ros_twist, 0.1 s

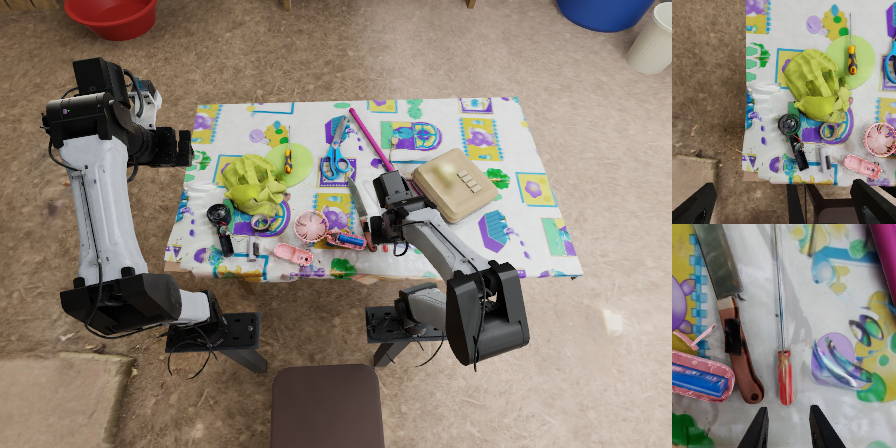R 210 -194 63, 30 -2 -95, 1 -100 3, 30. L 278 270 312, 47 -1 -88, -1 -100 1, 95. Camera -190 -35 885, 47 -3 -88, -5 -100 1

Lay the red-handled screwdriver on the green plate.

right_twist: {linear: {x: 0.024, y: 0.004, z: -0.033}, angular: {x: 0.00, y: 0.00, z: 0.00}}
right_gripper: {position: 0.029}
left_twist: {linear: {x: 0.000, y: 0.000, z: 0.000}, angular: {x: 0.00, y: 0.00, z: 0.00}}
left_gripper: {position: 0.095}
